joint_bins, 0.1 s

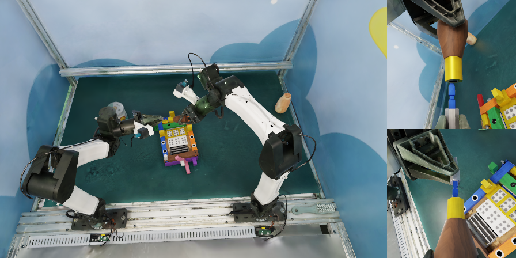R joints 29 98 93 -61 -40 -14, 291 -26 244, -3 71 -70, 77 -43 -47, 34. L joints -16 87 35 45 56 61, 318 69 214, 31 -95 -7, -56 -12 -82, 11. Camera -196 -40 946, 54 -3 -84, -5 -100 0

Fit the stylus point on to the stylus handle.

128 128 128 128 128 128 64 128 128 128 128 128 128 1
